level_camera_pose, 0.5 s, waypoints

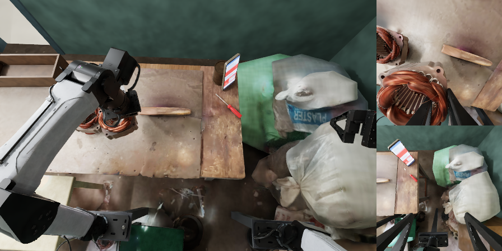R 379 388 153, 3 86 51, 100 0 -6, 95. L -193 547 253, -5 98 17, 96 0 28, 28. Camera 702, 0 93 36, 100 0 0
R595597288503586551600500494095 L452637313495598517596500528028

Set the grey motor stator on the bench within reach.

L496643298498595532599497514000
